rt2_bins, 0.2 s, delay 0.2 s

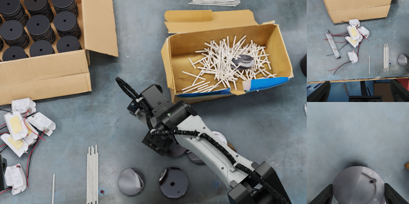R 392 -23 38, 14 9 -99, 81 -59 6, 76. L 268 355 311, 44 -1 -90, 1 -100 2, 94. Camera 119 14 1071, 33 -1 -94, -4 -100 0

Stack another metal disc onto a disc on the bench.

0 96 148 130 138 126 128 159 128 128 128 128 128 128 0
